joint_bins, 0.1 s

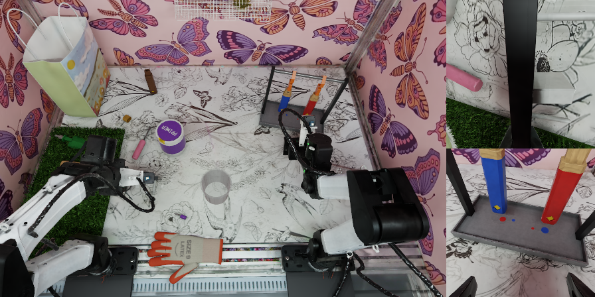R joints 5 88 19 43 6 -3, 370 -294 78, 90 -3 -44, 1 -100 7, 81. L joints -11 65 32 -35 -3 84, 234 266 64, 38 -4 -93, -92 4 -38, 12. Camera -93 -21 849, 47 -2 -88, -2 -100 2

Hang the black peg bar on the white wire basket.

132 128 125 135 123 120 180 126 136 138 124 138 118 0
